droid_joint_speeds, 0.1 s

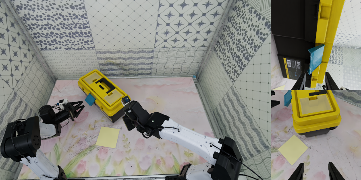R joints 51 80 66 -34 15 14, 277 -26 214, 60 35 -72, 51 -86 1, 43. L joints 16 103 35 56 63 -84, 404 264 141, 67 -73 -10, 15 1 99, 35. Camera -103 -47 893, 63 -2 -78, -3 -100 0

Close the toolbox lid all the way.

[0.00, 0.00, 0.00, 0.00, 0.00, 0.00, 0.49, 0.14, -0.33, 0.13, -1.07, 0.04, 0.55, 0.60]
